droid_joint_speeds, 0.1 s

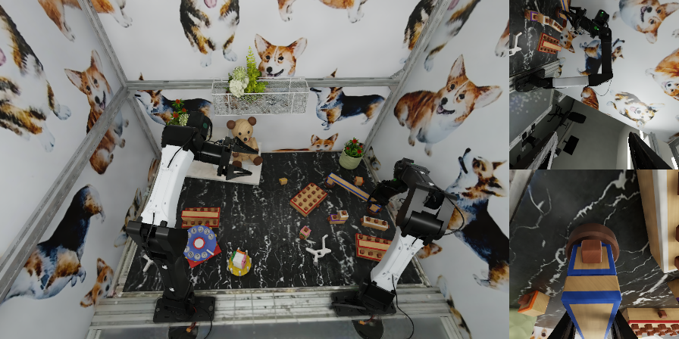R joints -29 119 92 -59 -17 107, 385 -461 66, 20 21 -96, -71 71 0, 31. L joints -12 106 129 -90 75 -45, 300 70 419, -10 -96 -26, 33 -28 90, 67. Camera -130 71 884, 65 -2 -76, -3 -100 0

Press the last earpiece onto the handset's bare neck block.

[0.00, -0.01, -0.01, 0.00, 0.00, 0.00, 1.00, 0.00, 0.00, 0.00, 0.00, 0.00, 0.00, 0.26]
